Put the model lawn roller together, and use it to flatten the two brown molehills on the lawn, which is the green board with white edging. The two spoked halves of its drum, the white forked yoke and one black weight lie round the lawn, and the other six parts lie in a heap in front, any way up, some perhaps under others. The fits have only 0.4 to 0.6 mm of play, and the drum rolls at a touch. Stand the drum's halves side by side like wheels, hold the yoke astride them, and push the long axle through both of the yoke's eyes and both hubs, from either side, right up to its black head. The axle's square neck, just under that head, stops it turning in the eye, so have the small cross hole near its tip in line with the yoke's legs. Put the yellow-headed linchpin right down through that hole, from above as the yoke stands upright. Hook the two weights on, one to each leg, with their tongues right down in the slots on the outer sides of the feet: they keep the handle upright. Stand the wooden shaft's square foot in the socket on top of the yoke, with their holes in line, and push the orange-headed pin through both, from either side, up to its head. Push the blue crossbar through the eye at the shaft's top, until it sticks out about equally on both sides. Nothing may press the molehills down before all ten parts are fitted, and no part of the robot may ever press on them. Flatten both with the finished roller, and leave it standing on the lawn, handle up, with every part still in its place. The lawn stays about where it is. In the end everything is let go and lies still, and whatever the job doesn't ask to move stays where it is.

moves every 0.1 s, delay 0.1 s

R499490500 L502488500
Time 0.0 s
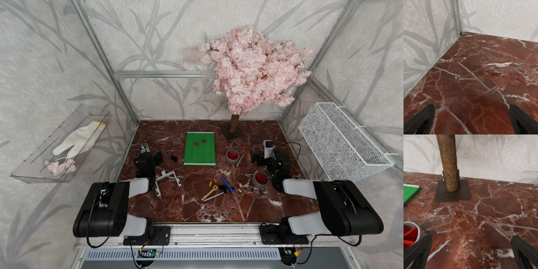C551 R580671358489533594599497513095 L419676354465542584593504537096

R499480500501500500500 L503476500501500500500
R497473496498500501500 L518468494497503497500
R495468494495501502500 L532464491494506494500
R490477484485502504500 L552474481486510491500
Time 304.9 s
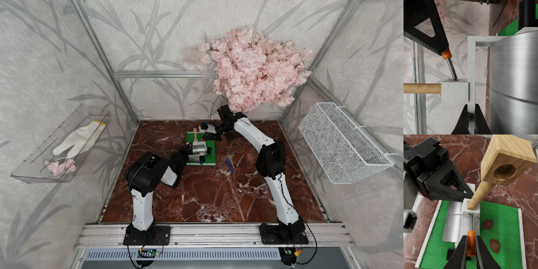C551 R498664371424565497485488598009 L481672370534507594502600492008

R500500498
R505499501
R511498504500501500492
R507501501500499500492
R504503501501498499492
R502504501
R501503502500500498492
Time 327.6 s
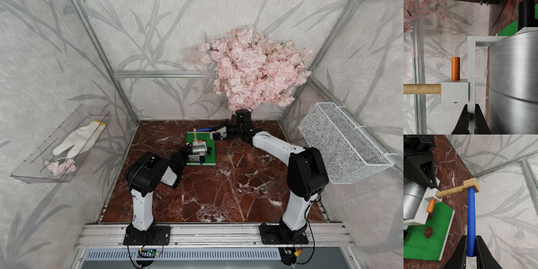C551 R508643374414535538488415550010 L481672370534507594502600492008

R494502496500499503491
R491501496
R490501497
R487500497
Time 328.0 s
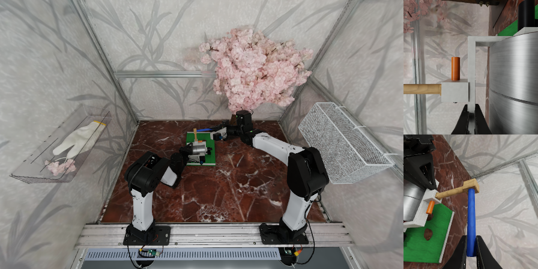C551 R507644374413533538490414551010 L482672370534507594502600492008

R486500497
R488500497
R490499498
R491499498
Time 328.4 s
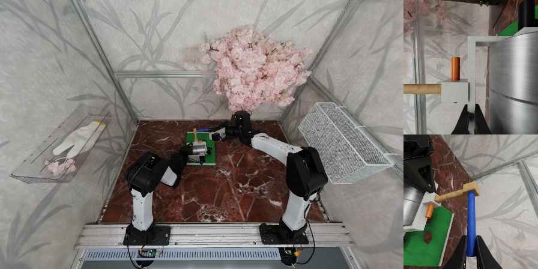C551 R506644373413532538491415551010 L482672370534507594502600492008

R492499498
R493499498
R493499498
R494499498
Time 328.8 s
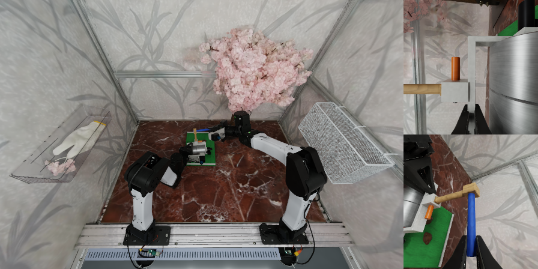C551 R505644373413532538491414551010 L482672370534507594502600492008

R495499498
R497500499
R498500499
hold
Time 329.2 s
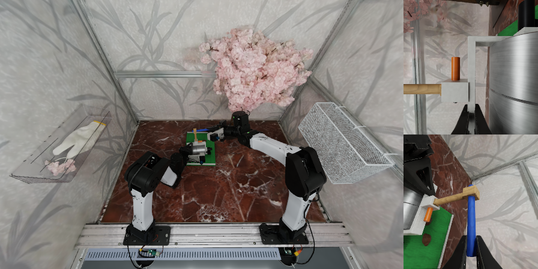C551 R504644373413532538490414550010 L482672370534507594502600492008

hold
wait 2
R498500500499500500491
R495500500498500500491
R492500500
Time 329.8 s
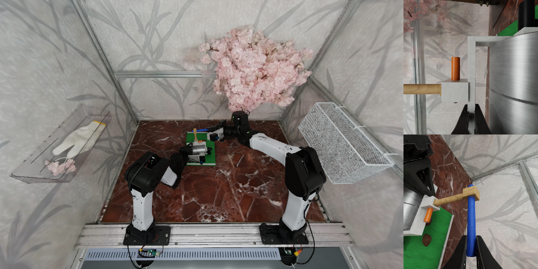C551 R503644373413533538490414551010 L481672370534507594502600492008

R490500500
R490501499
R490501499
R493501499
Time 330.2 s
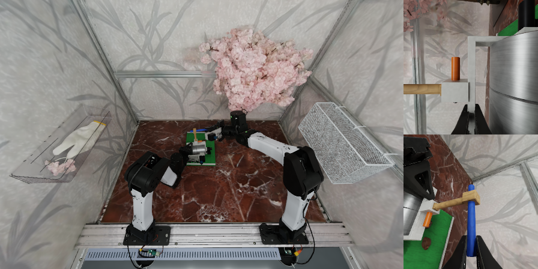C551 R501644373413533537490415552010 L481672370533507594502600492008

R496500500
R498500500
hold
hold
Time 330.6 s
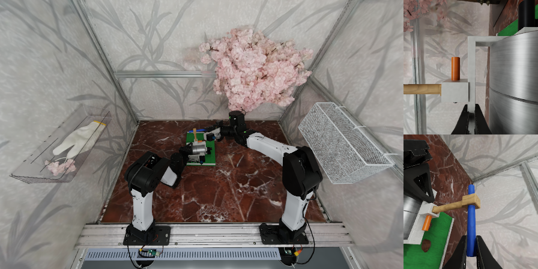C551 R500644373413533537490415552010 L481672370534507594502600492008

hold
R497500500
R495500501
R493500500
R492500500
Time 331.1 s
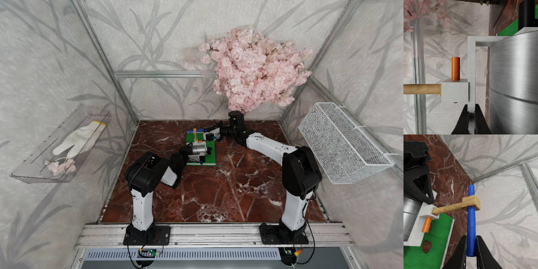C551 R498644373413533537490415552010 L481672370534507594502600492008

R491500500
R490500500
R493500500
R496500500
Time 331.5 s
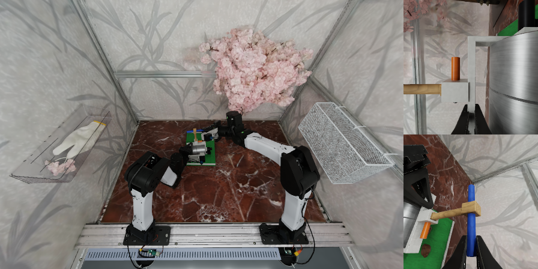C551 R496644372413533537490416553010 L481672370534507594502600492008

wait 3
R502500502
R505500503502500500491
R505500503502500500516
R505500503502500500516
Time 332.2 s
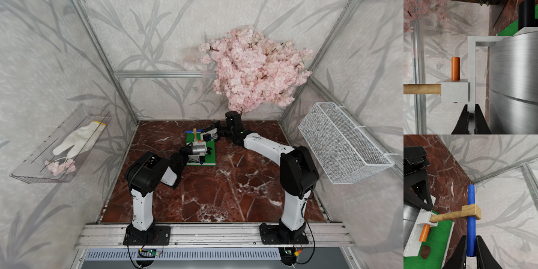C551 R496644372413533537490415552011 L482672370534507594502600492008

R505500503502500500514
R505502503 L498500501
R513499499 L498500501
R520496496 L498500501
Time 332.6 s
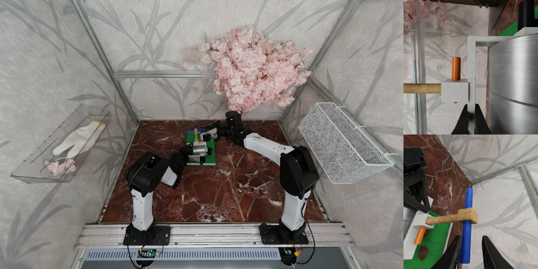C551 R496644372413532536490415551025 L482672369535507593501600492008

R528493490498501500500 L498500501
R535485486498502501500 L498500501
R535485480489508506500 L498500501
R531492476479514511500 L498500501
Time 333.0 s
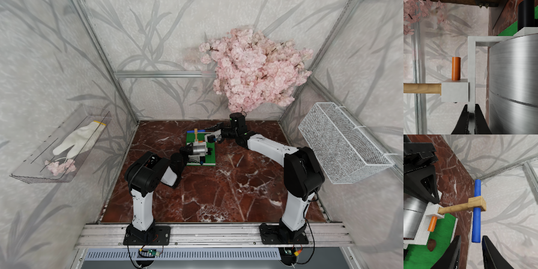C551 R503645370413533537491416554025 L482672369535507593501600492008

R527511469466521517500 L498500501
R526525468459526520500 L498500501
R530534467455530522500 L498500501
R530534467455532523500
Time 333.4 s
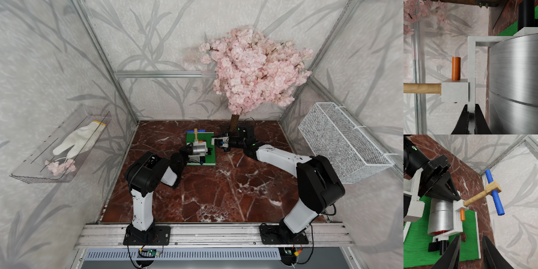C551 R513658356418538541518449584025 L482672369535507593502600492008

R530530468456533524500
R528527471457534525500
R524518479468528520500
R521512486479522515500
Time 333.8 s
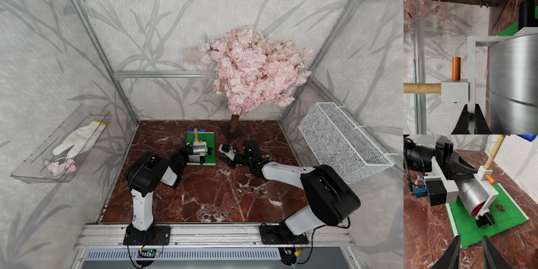C551 R522671344423544547548492587025 L482672369535507593502600492008

R514500496490515510500
R509493501497510507500
R505489505500507505500
R505490504502505503500
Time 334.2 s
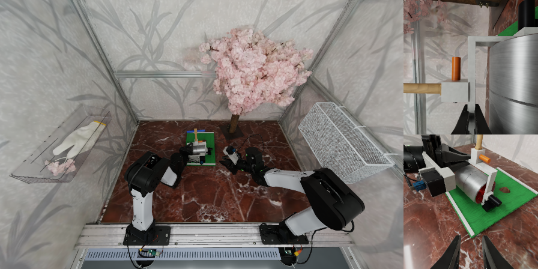C551 R523672343424542549555501584025 L482672369535507593502600492008

R505492502501504502500
R506494502501504501500
R505495501501503500500
R504497501
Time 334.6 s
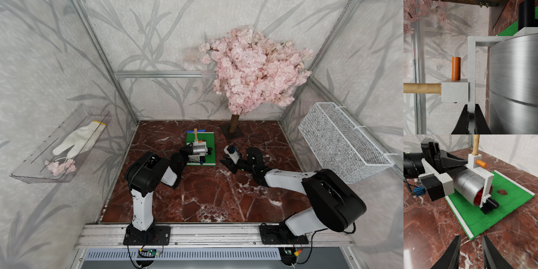C551 R524670343425541552557501582025 L482672369535507593502600492008

R502500501
R501501500
R501502499
R500502499
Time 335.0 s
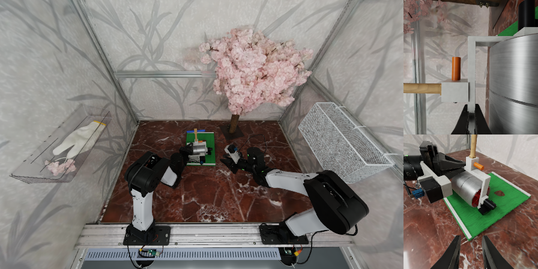C551 R524670344425541553558500582025 L482672369535507593502600492008

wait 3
R498495509500496500505
R495490518500493500505
R490487532499482499516
R486490540498472499514
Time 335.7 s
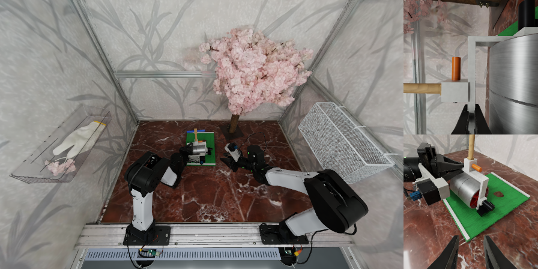C551 R524667349423540550555500584035 L482672369535507593502600492008

R485503537496466498519
R485516528493463498512
R484532515492462498517
R486542509491462498511
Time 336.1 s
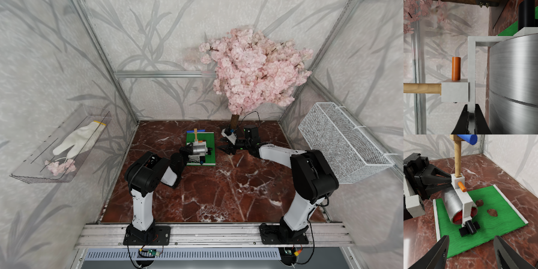C551 R519668369413543523525499597061 L482672369535507593502600492008

R490549500491466499513
R493551495491470500508
R492547487491476501507
R490541485492481502500
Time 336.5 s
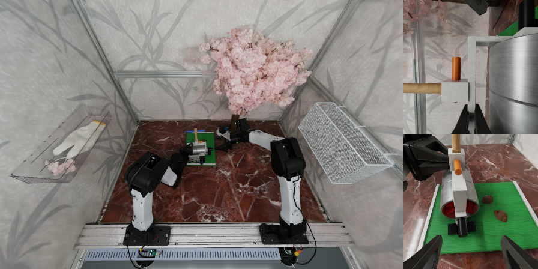C551 R516681374412547501502502600072 L482672369535507593502600492008

R487530483493487503500
R485521486494492503500
R486511487495494504500
R487505490496495504500
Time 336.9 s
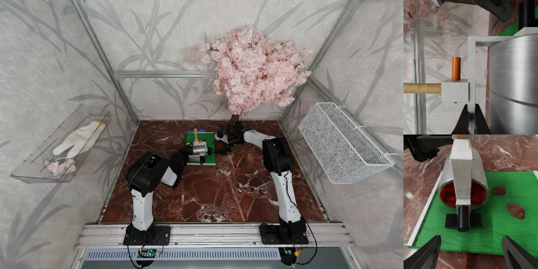C551 R514688372412547493494505600073 L482672369535507593502600492008

R491504492496496504500
R494505494496497504500
R494505494496497503500
R494505493496497503500
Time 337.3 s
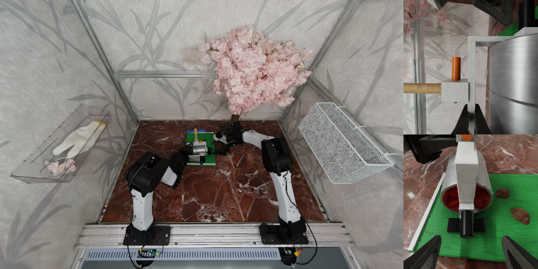C551 R513688371412546492493505600073 L482672369535507593502600492008

R495505494496497503500
R496503494497498502500
R498501497
R499499498
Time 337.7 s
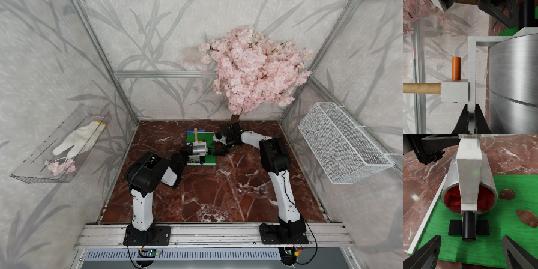C551 R512689370411544488491508599073 L482672369535507593502600492008

hold
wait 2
R494503499
R488506498500500501500
R486508498
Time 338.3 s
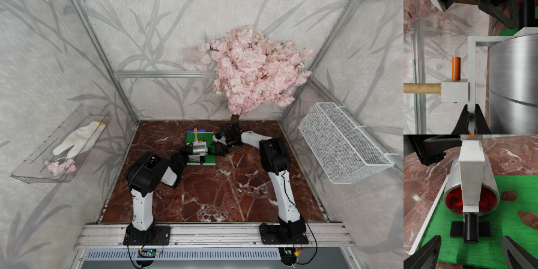C551 R511689369411543488490508599073 L482672369535507593502600492008

R487511498
R491512498
R495513499498503499500
R498511499498503499500
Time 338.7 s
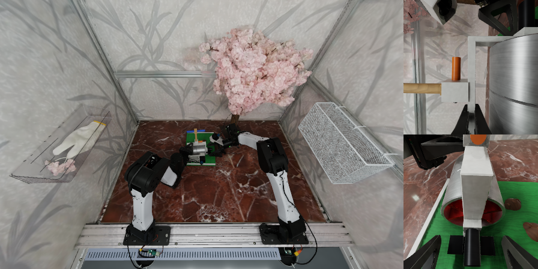C551 R507690369410542487489506599073 L482672369535507593502600492008

R500509500498502499500
R501506501
R502505502
R502505502
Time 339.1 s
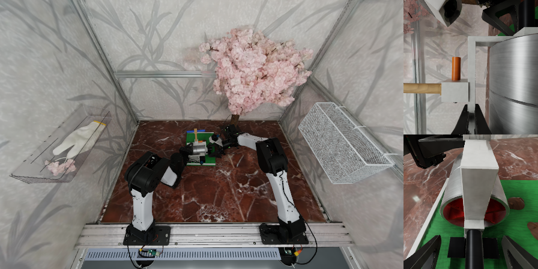C551 R506691368410542488490508599073 L482672369535507593502600492008

R502505502
R502505502499502499460
R502504502499502499460
R502504501500501499460
R502504500499501499460
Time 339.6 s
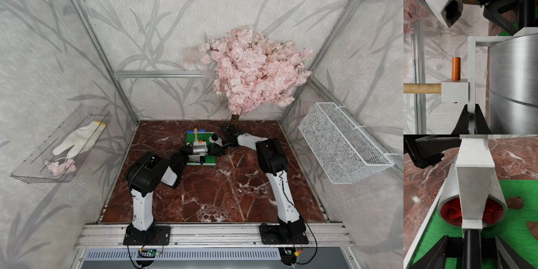C551 R506691369410542488491508599054 L482672370535507593502600492008

R502504500500501499460
R502503500500501499460
R502503500
R502503500
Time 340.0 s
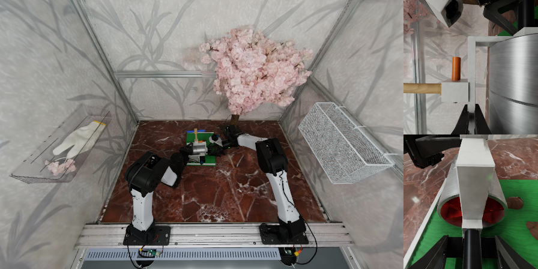C551 R506691369410542488491507599054 L482672370535507593501600492008

R502503499
R502503499
R502502500
R502502500
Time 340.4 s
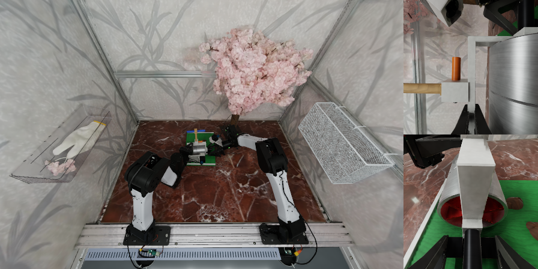C551 R506691369410541488490507599054 L482672370535507593501600492008

R501502500
hold
hold
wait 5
R500499500499500498490
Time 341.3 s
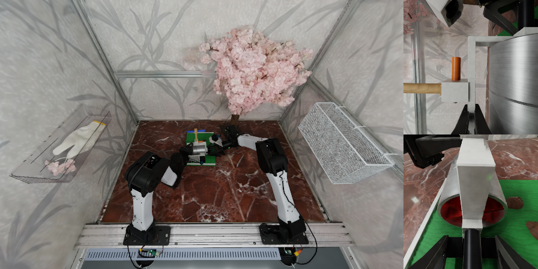C551 R506691369410542489491507599054 L482672370535507593501600492008

R499498500498499496490
R499498500499499495490
R499498500500499494490
R499498500501498495490
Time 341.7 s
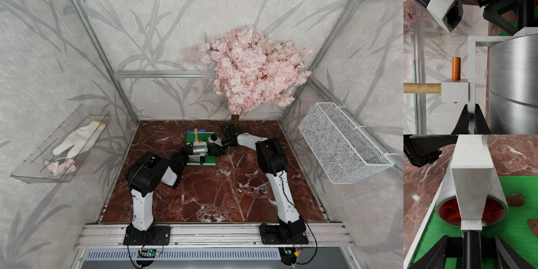C551 R506692368413547489492509599054 L482672369535507593501600492008

R498497500501498495490
R498498500501498496490
R499499500
R499500500
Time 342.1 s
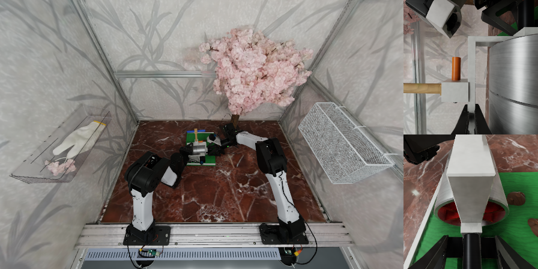C551 R506692368415552489492509599054 L482672370535507593502600492008

hold
R499500500
R499501500
hold
hold
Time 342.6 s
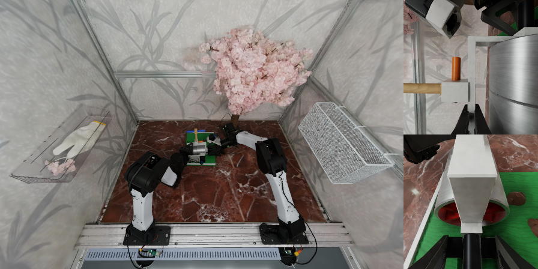C551 R506691368416552489492509599054 L482672370535507593502600491008

hold
R498502500
R498502500
R498502500
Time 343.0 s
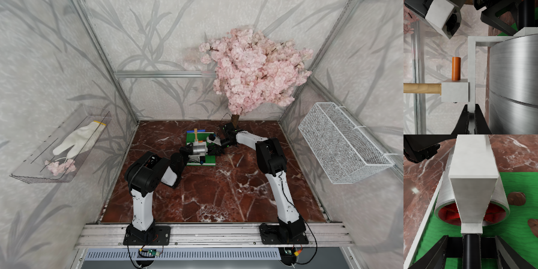C551 R506691368416553488491509599054 L482672370535507593502600491008

R499502500
R499502500
R499502500
hold
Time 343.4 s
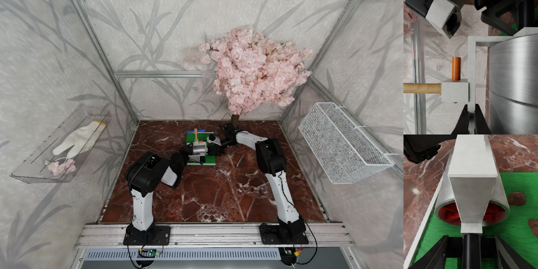C551 R506692368415552488491509599054 L482672369535507593502600492008

hold
hold
hold
R500500500
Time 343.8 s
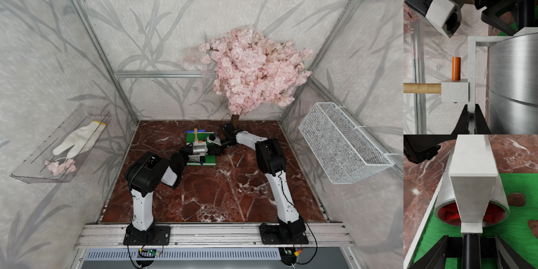C551 R506692369415551488491509599054 L482672370535507594502600492008

R500499500500499500490
R500499500500499500515
R500499500500500500515
R500499500499500500514
R499491500
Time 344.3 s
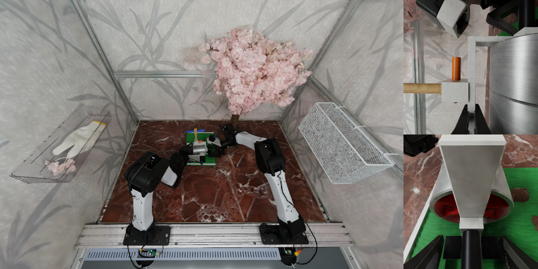C551 R506694368416553487491509599067 L482672370534507594503600491008

R498489500
R498489500
R498489500
R498489500
R508483502
R518477505
R525471504502502502500
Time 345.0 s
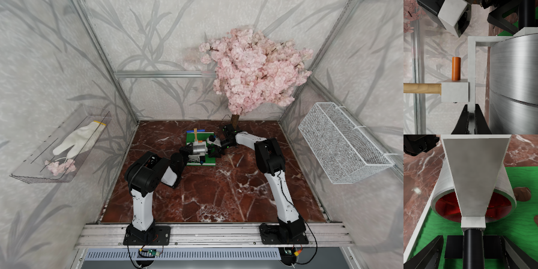C551 R508694368417553486491513599067 L482672370534507594503600491008

R530464505504503503500
R524464501505506505500
R515466497506509505500
R506472492507511506500
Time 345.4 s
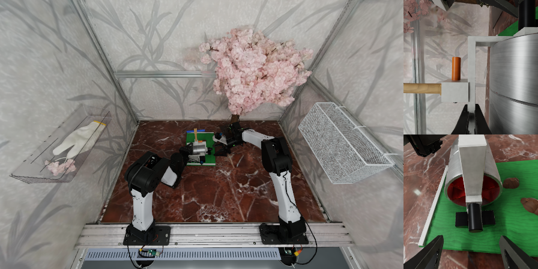C551 R517688366416553491499514599067 L482672370534507594502600492008

R500474493509514506500
R499473494511518506500
R499470494513521506500
R501465490515525506500
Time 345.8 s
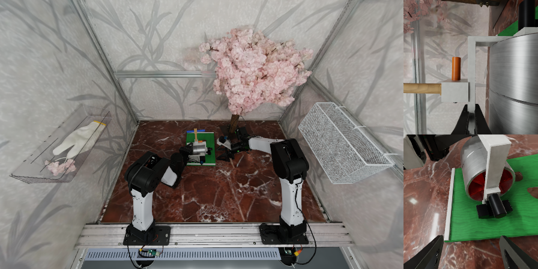C551 R520686357415552502512516598067 L482672370534507594502600492008

R503461488516528506500
R506457485517533507500
R507453485518537508500
R507455491517532508500
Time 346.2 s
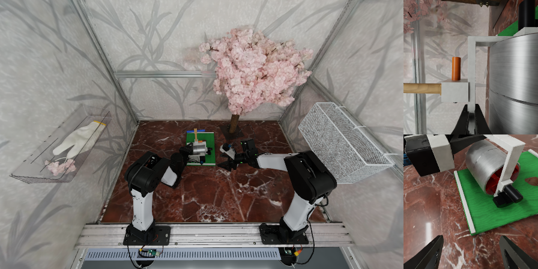C551 R522682343419552527537510592067 L482672370534507594502600492008

R507456498516527508500
R506463511514519507500
R505474513511513505500
R502481514508508504500
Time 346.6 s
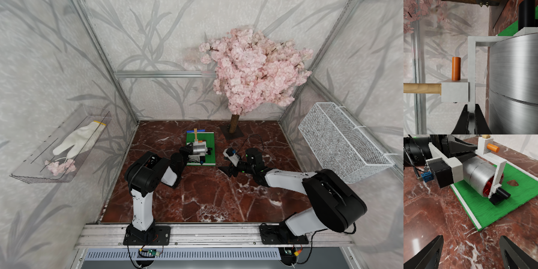C551 R524674340424547546553504584067 L482672370534507594502600492008

R501485510507505504500
R500485508507504504500
R499485507508503503500
R499486506507502503500
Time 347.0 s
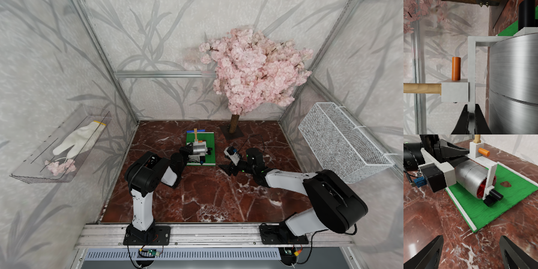C551 R525674342426545550557503582067 L482672370534507594502600492008

R498487505506501502500
R499489503505500502500
R499494501
hold
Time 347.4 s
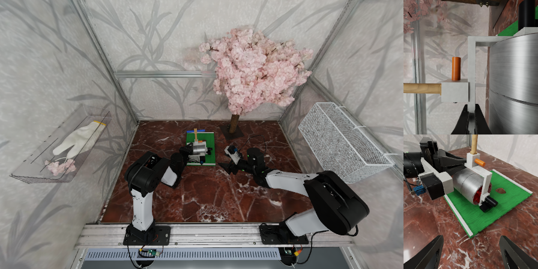C551 R524670343425541552558500582067 L482672370534507594502600492008

hold
R500502499
R500502499
R500502499
R500502499
R500502499
R500502499
R500502499
R500502499
R500502499 L500500504505504501493
R500502499 L500500508511508501493
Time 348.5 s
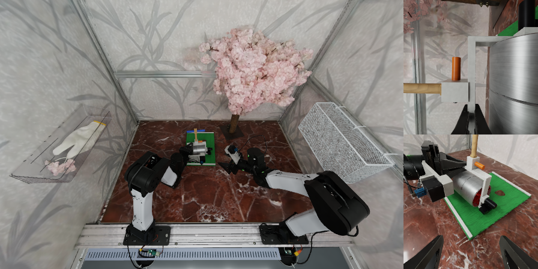C551 R524670343425540553557500582067 L482672370535507593502600492008

L501499514510516501493
L501498519508521500493
L504499518504525501493
L508500517503528501493
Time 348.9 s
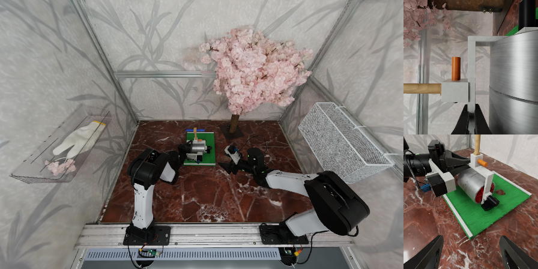C551 R524670343425541552557500582067 L481672375550500587502600499008

L511500521502525501493
L513501524501522501493
L515500526500515501493
L517500528499510501493
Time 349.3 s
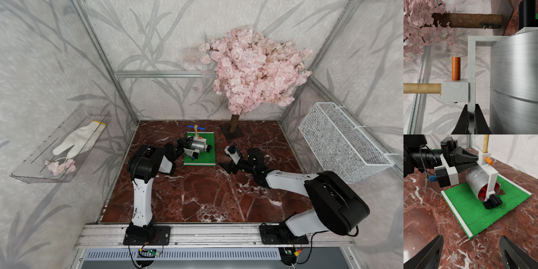C551 R524670343425541552557500582067 L484672384567498574501600501008

L517500530499505500493
L515500532499503500493
L513500533
L514500533
